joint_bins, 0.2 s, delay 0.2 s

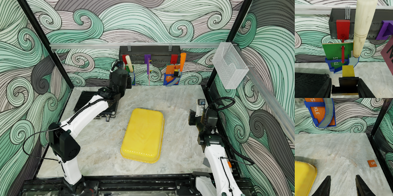R joints -6 54 39 -10 -5 -4, 339 -323 234, 91 0 -41, 1 -100 1, 38. L joints -34 107 107 -22 -32 -13, 506 76 343, 94 0 -34, 0 -100 0, 40. Camera -126 -55 908, 64 0 -77, -1 -100 0

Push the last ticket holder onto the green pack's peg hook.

128 128 128 128 128 128 107 131 132 139 118 132 126 0
